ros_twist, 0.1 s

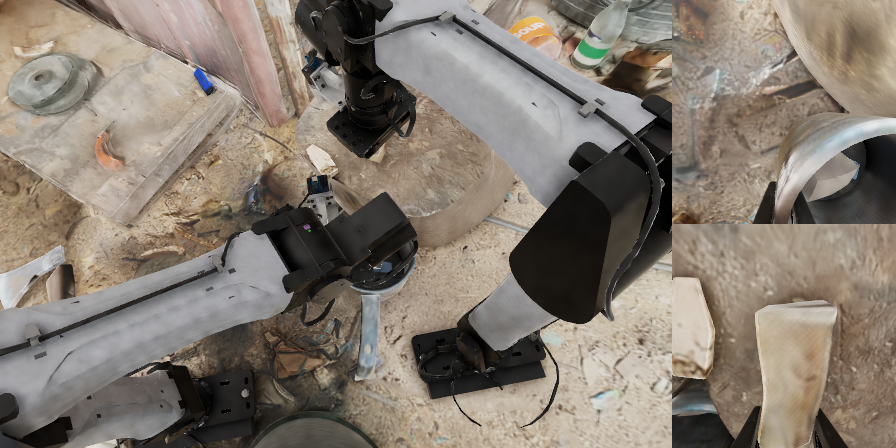R 300 -120 194, 15 -9 -98, 54 -83 16, 35. L 166 -37 105, 37 -8 -93, -4 -100 7, 11. Camera -12 -33 643, 40 -2 -92, -18 -98 -5

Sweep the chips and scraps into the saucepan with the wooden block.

right_twist: {linear: {x: 0.000, y: 0.000, z: 0.000}, angular: {x: 0.00, y: 0.00, z: 0.00}}
right_gripper: {position: 0.024}
left_twist: {linear: {x: -0.001, y: -0.003, z: 0.003}, angular: {x: 0.03, y: 0.03, z: -0.01}}
left_gripper: {position: 0.000}
